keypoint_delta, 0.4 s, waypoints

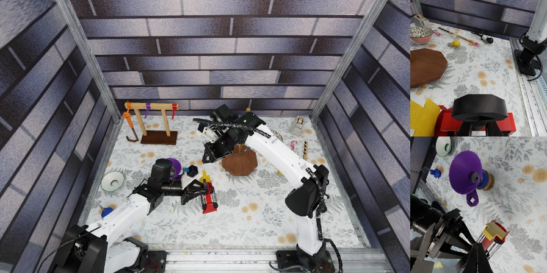R -2 653 413, -58 82 -6, 64 50 58, 2. L -2 727 333, 94 33 11, 16 -14 -98, 16. Camera 893, 0 78 63, 100 0 0

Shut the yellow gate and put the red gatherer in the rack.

R500500500503502503497498497 L506486511499494521505484491
